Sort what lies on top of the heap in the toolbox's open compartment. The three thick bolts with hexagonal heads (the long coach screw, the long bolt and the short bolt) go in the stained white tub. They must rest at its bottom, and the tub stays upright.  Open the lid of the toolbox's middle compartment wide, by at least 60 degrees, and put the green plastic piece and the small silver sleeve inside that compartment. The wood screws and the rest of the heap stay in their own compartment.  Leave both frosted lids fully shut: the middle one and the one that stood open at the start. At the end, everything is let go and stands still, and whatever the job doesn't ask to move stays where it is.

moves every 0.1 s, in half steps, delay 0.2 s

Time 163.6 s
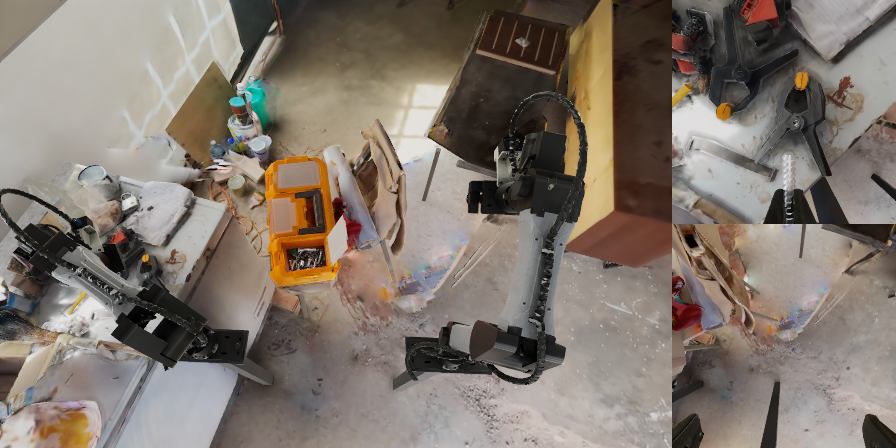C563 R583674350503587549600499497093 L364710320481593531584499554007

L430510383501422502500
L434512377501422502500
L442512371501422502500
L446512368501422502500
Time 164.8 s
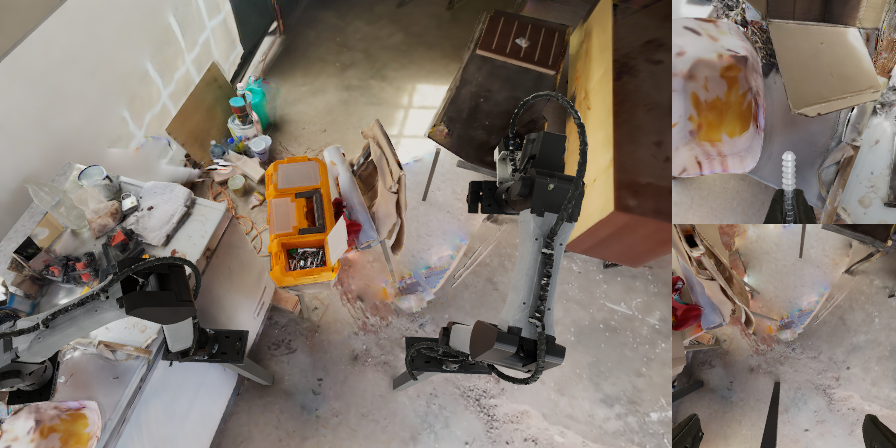C563 R583674350503587549600499497093 L350710256462592492475498597007

L469542415496468505500
L459560425495482504500
L452592439495490504500
L452622449497494502500
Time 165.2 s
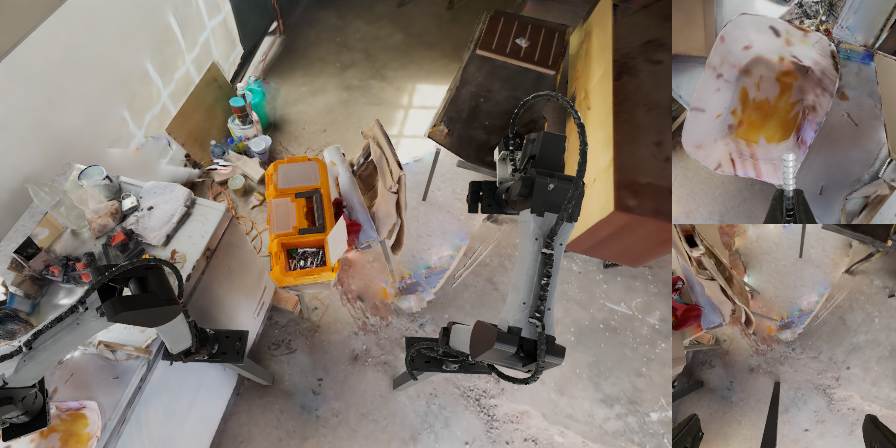C563 R583674350503587549600499497093 L347714243463592485457497590007

L463630460497496502500
L469622465494496505500
L476596471492496509500
L478578474490496510500
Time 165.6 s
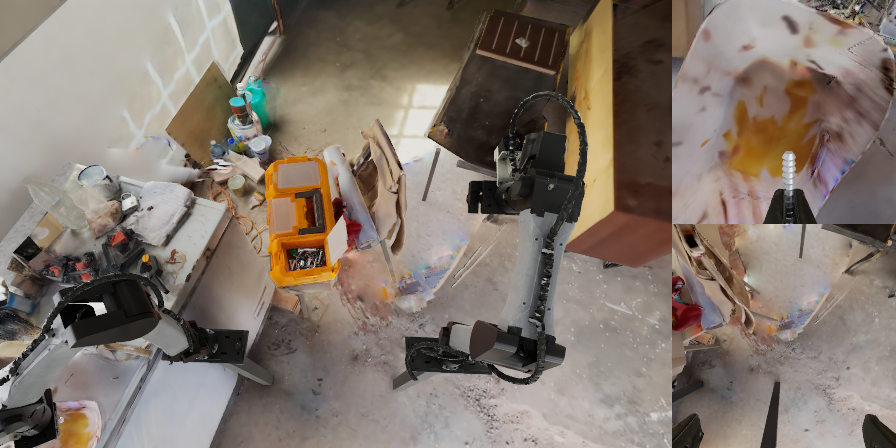C563 R583674350503587549600499497093 L344733240467593487456497590007

L479560476492496509500
L483552478492496506500
L488536481495496504500
L495526486497496502500
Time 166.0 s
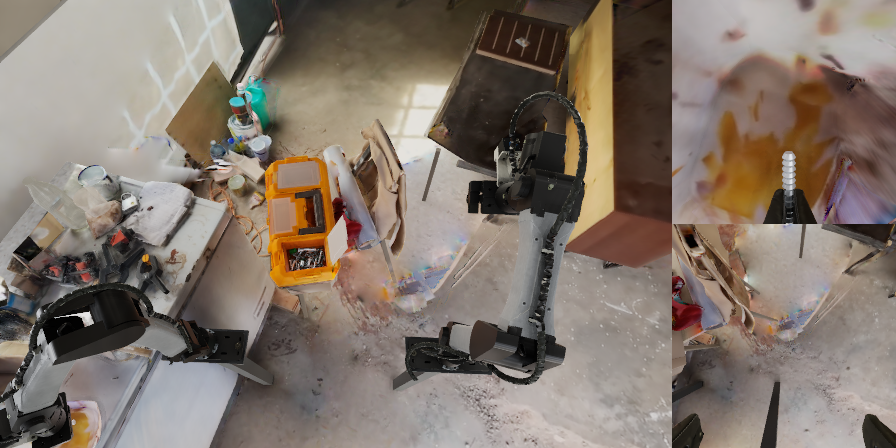C563 R583674350503587549600499497093 L342743238464592485456497590007

L497520490
L501520492
L504520492
L505522494
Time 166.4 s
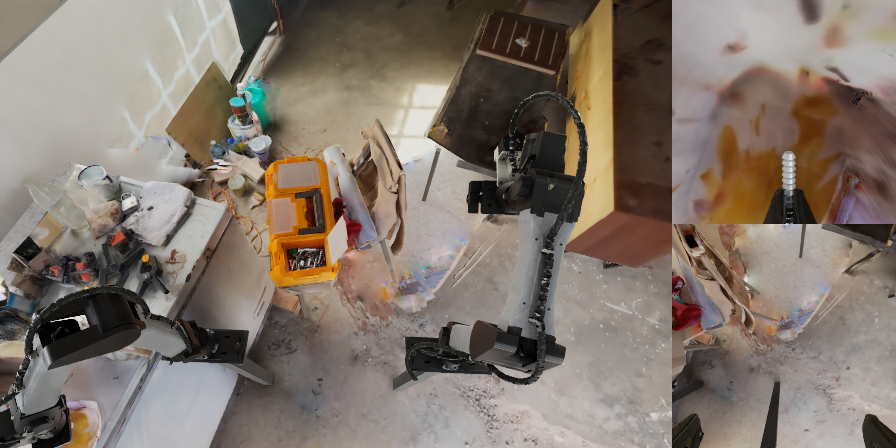C563 R583674350503587549600499497093 L340744237462591484456498590007

L506520495
L505512496
L500504497
hold
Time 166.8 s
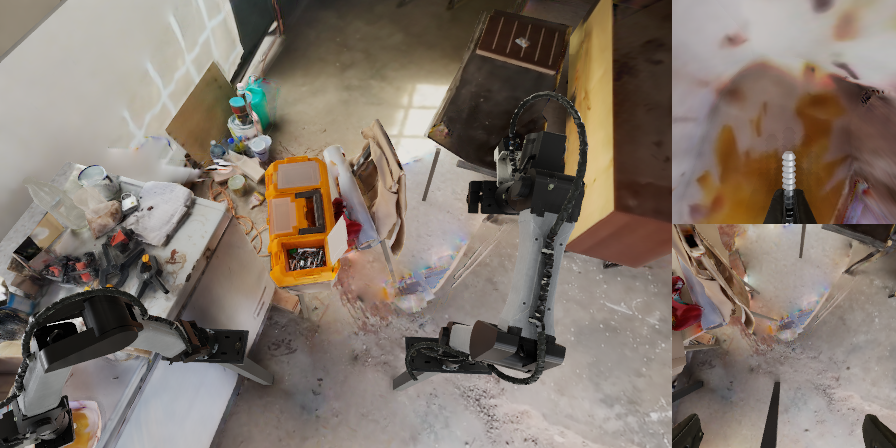C563 R583674350503587549600499497093 L341746237463592484455498589007

hold
hold
hold
L500500500500500500514
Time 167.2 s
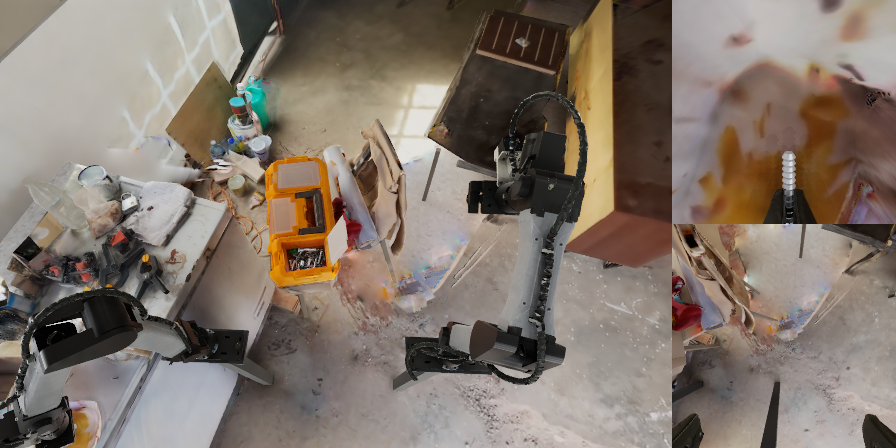C563 R583674350503587549600499497093 L341746237463591483454498589007

L500500500500500500512
L500500500500500500508
hold
hold
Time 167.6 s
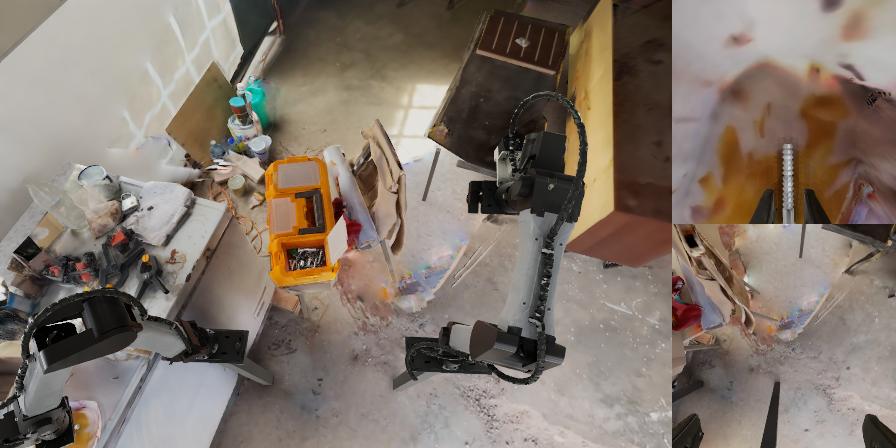C563 R583674350503587549600499497093 L341746237463591483454498589019

hold
L500474500
L500448500
L504394502
L504342502
L518324514
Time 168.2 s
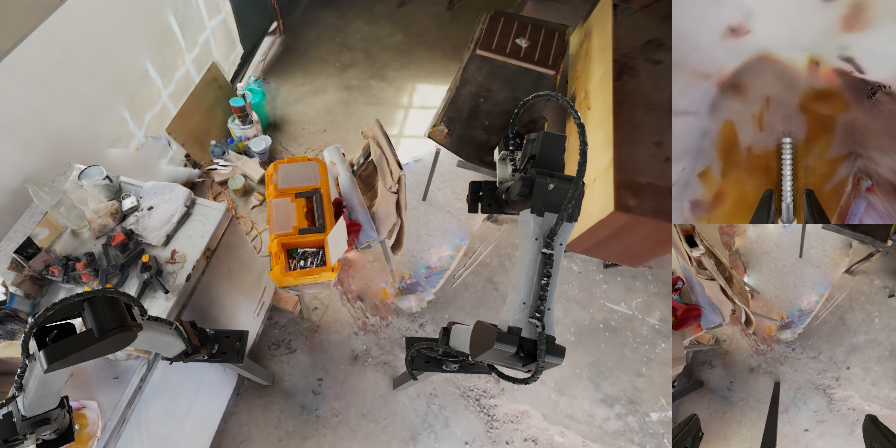C563 R583674350503587549600499497093 L342744237465592484454498589019

L540338530
L557388557504500492500
L559422573507500490500
L545450594504520489500
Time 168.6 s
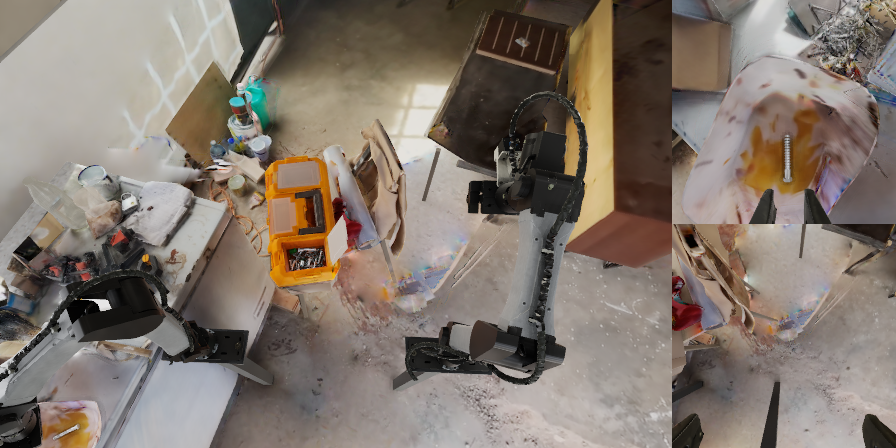C563 R583674350503587549600499497093 L342717237459589480454499589019

L527462610502540493500
L510476637499562496500
L503490658496574498500
L509504676498582497500
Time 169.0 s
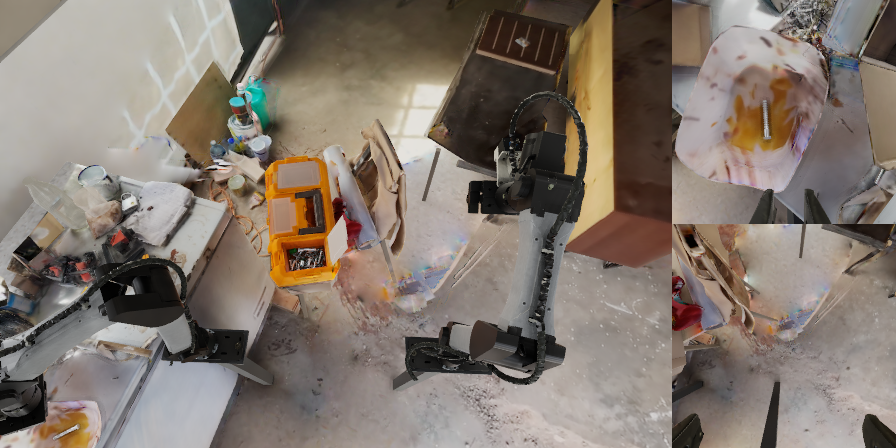C563 R583674350503587549600499497093 L346710252460591485466500594019

L514508676499584498500
L527502667498582501500
L535498661500582503500
L550496655500582503500
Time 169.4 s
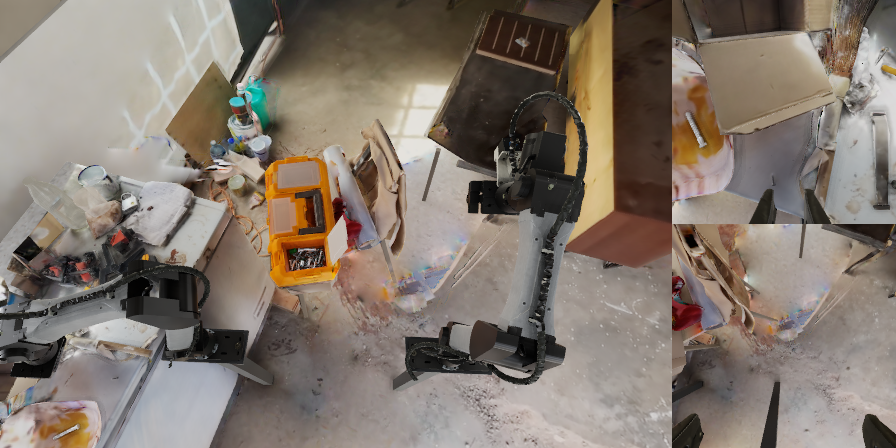C563 R583674350503587549600499497093 L346712279459591501509503600019

L558494649500582503500
L570494640498582501500
L576494635498580501500
L584494627498580501500
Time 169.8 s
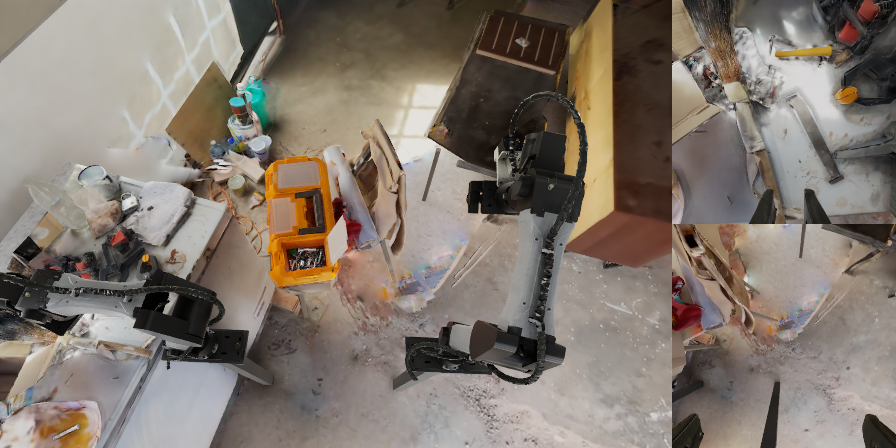C563 R583674350503587549600499497093 L353712304461591517551505586019

L592496621501580502500
L601498609501580502500
L606498606501580502500
L614498600501582502500
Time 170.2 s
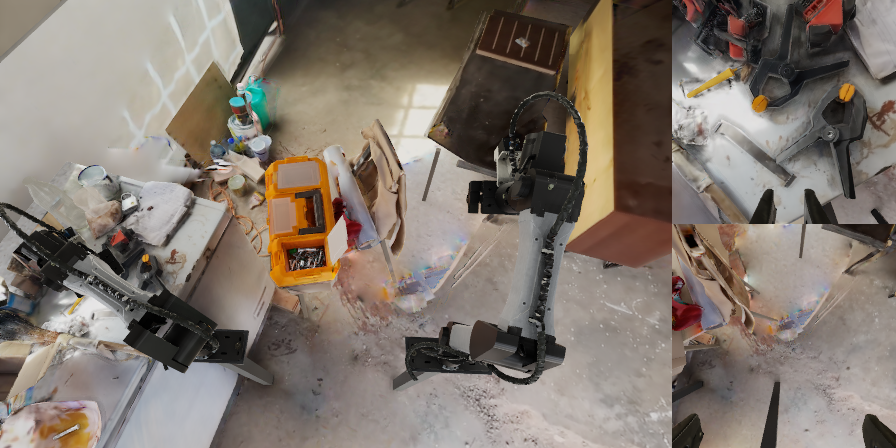C563 R583674350503587549600499497093 L365711325471591531582507557019

L616498596501582502500
L623502588501580502500
L626504586501580502500
L633506581504580502500
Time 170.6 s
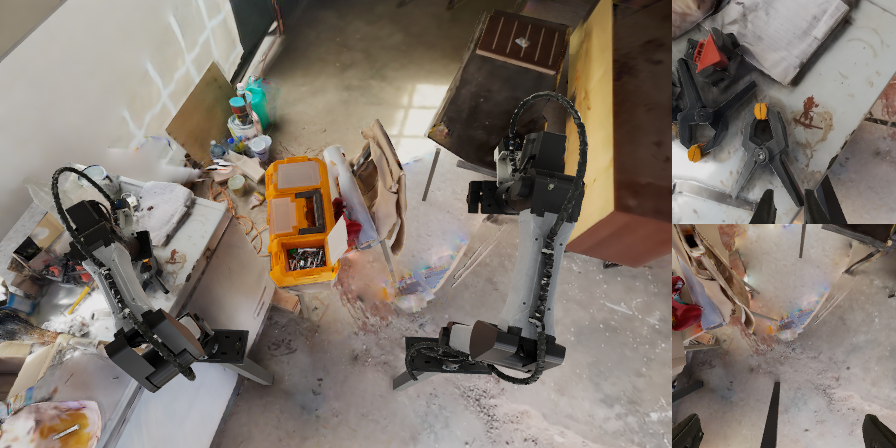C563 R583674350503587549600499497093 L383712341485591539598509517019

L638506574505580504500
L647508567507580502500
L654512563508580501500
L661522549508580501500
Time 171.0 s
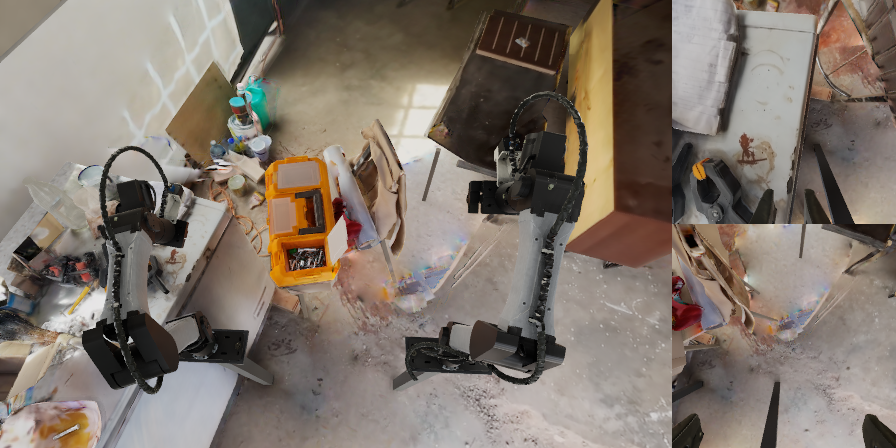C563 R583674350503587549600499497093 L405715352501591541596510474019

L667530540508580501500
L671544522509578498500
L671554512509576498500
L669562499509574496500
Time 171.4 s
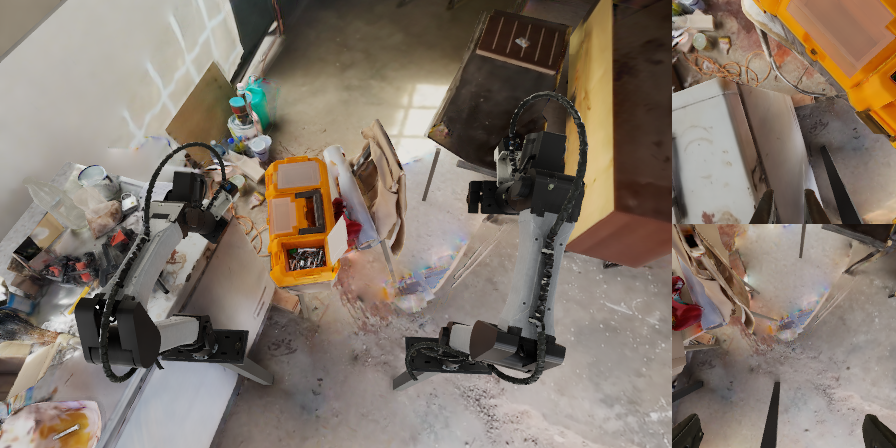C563 R583674350503587549600499497093 L431721359516591537576512436019

L671564495511572494500
L658564495511568494500
L646560496510564493500
L616556501511544492500
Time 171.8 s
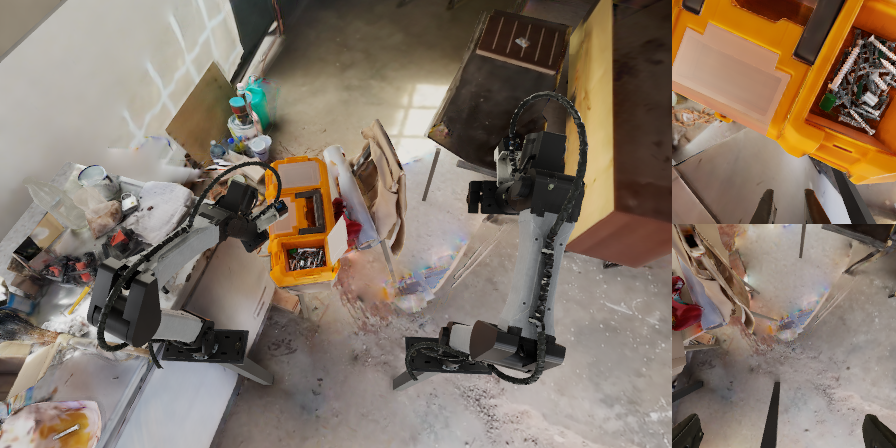C563 R583674350503587549600499497093 L457734356527592528547513412019

L591554505510526490500
L563540508510514490500
L544530509507506492500
L528512507505502494500
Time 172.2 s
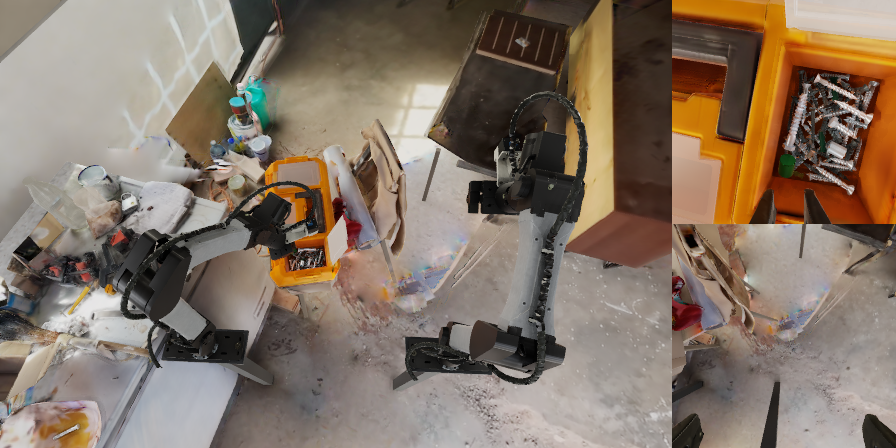C563 R583674350503587549600499497093 L470746355533591524530514406019

L519502506505502494500
L513496500504502495500
L508498497
L506500495
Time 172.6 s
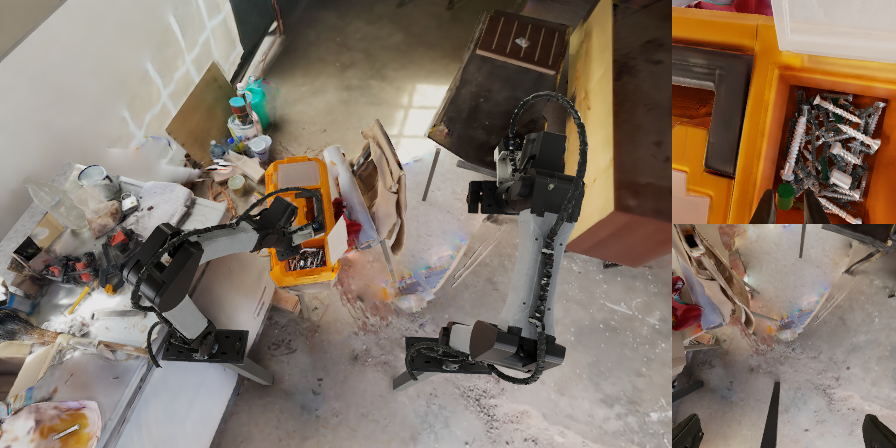C563 R583674350503587549600499497093 L473747357535590526530516406019

L506500495
L505498494
L504498495
L502498496
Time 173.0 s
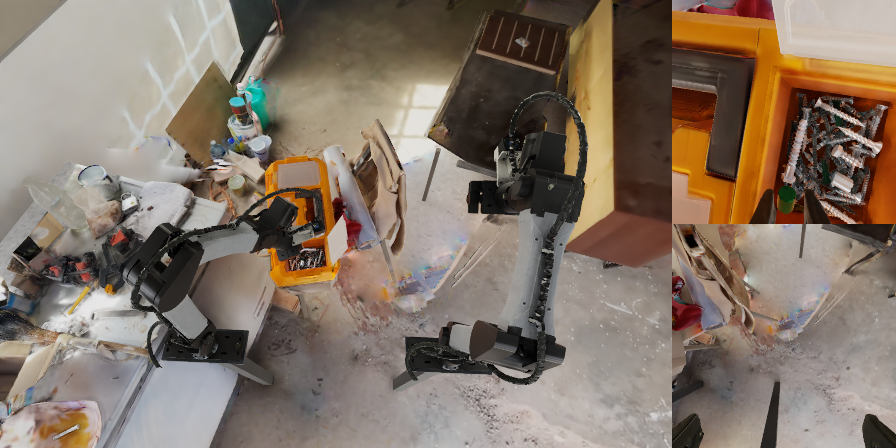C563 R583674350503587549600499497093 L473747357535590527530516406019

L503498498
L503496498
L504496499
L503496500
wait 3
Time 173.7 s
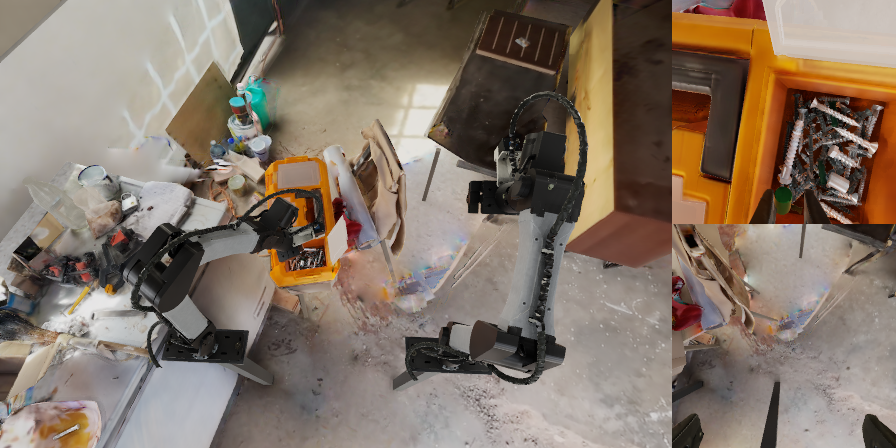C563 R583674350503587549600499497093 L474748356535590526530516406019

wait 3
L501510502
L502520503
L509534508
L512550513
L509556508
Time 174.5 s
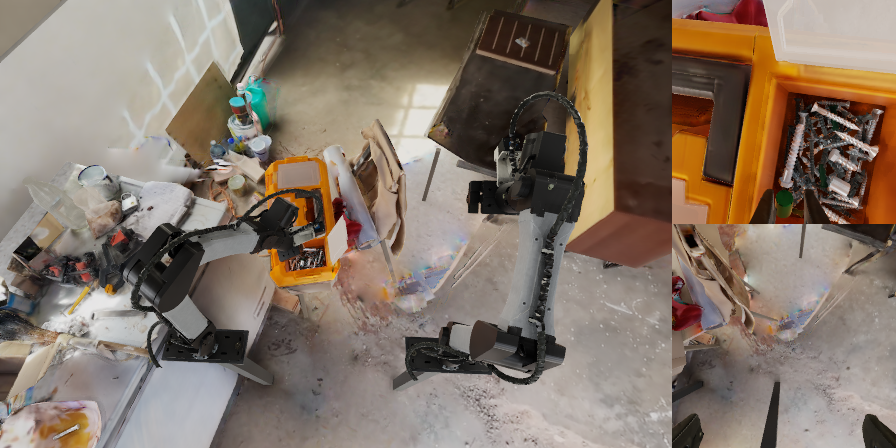C563 R583674350503587549600499497093 L475748357537589527530516406019

L506548505
L505532504
L504528502
L500528500
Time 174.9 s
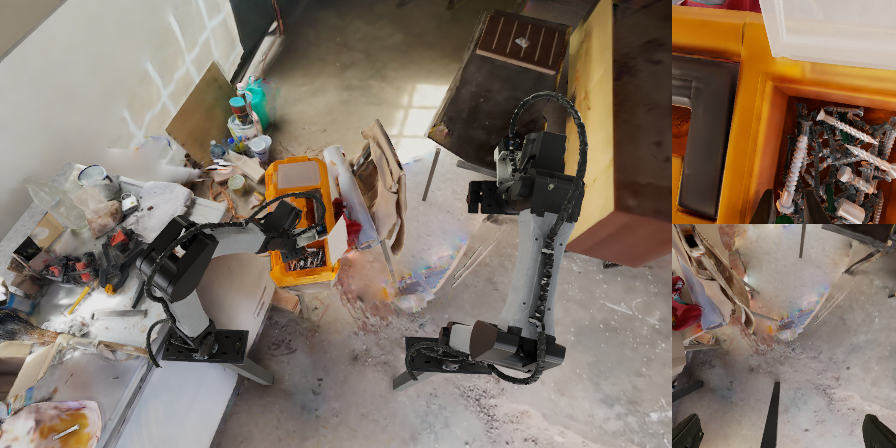C563 R583674350503587549600499497093 L476754358536589526530516406019

L499528498
L496526498
L496526498
L496526498
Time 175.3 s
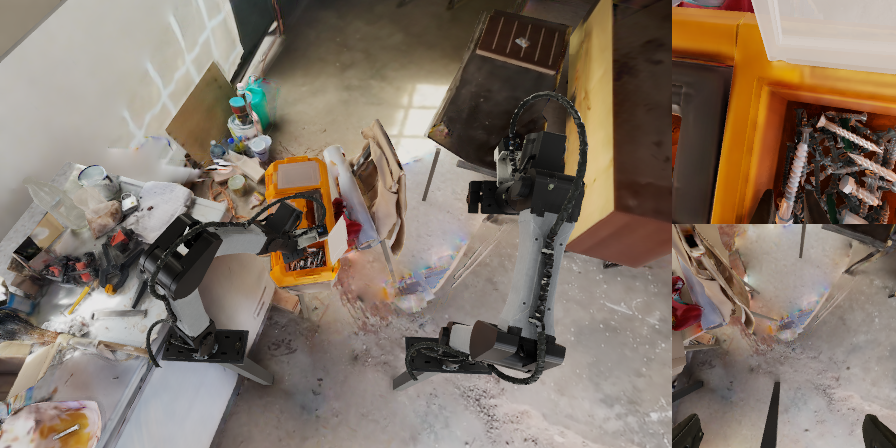C563 R583674350503587549600499497093 L476756359537589526529516406019

L496528498
L496524498
L494522499
L494520499
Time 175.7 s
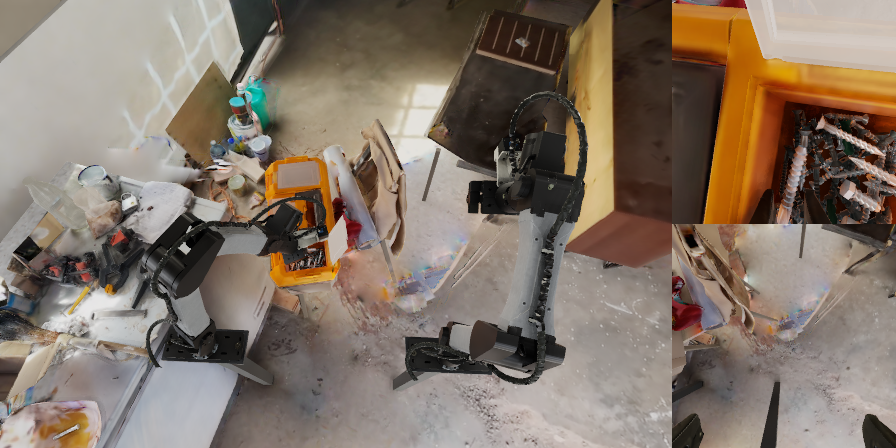C563 R583674350503587549600499497093 L477757358537589526529515406019

L494518499
L494518499
L494518499
L492516499
L493510500
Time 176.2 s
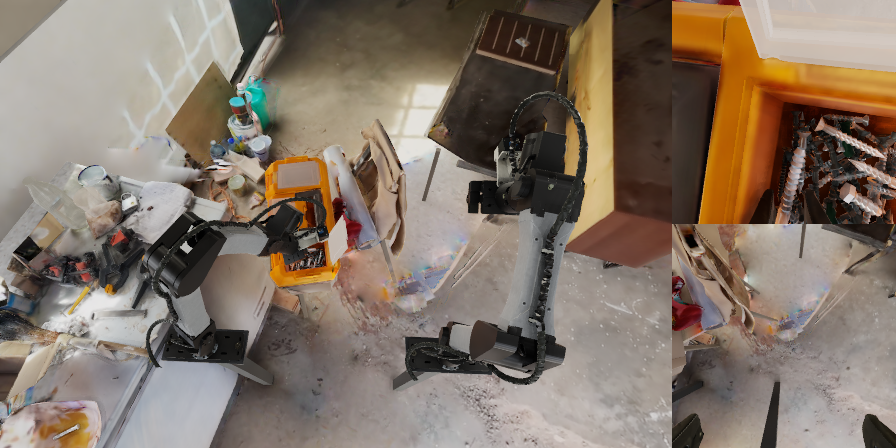C563 R583674350503587549600499497093 L477758358537589526529515406019

L494504502
L496502501
hold
hold
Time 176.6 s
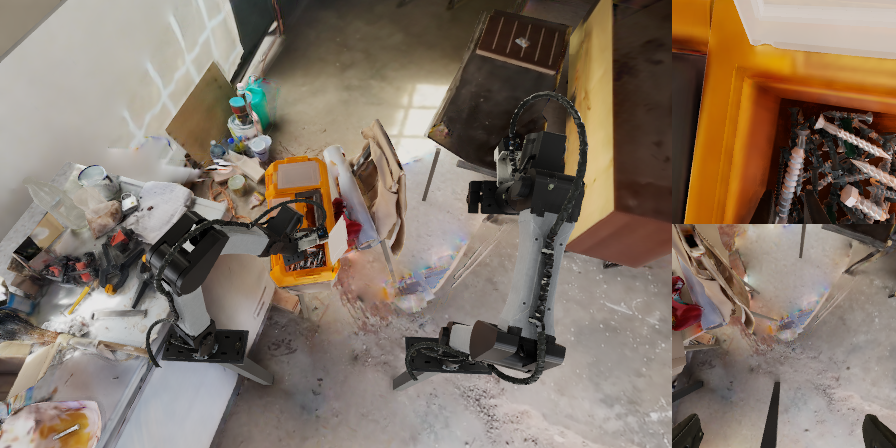C563 R583674350503587549600499497093 L476759358537589526529515406019

L497500500498500501495
L500500500498500501495
L500500500498500501492
L502500499500500500494
L500498500499500498495
L500498500499500498495
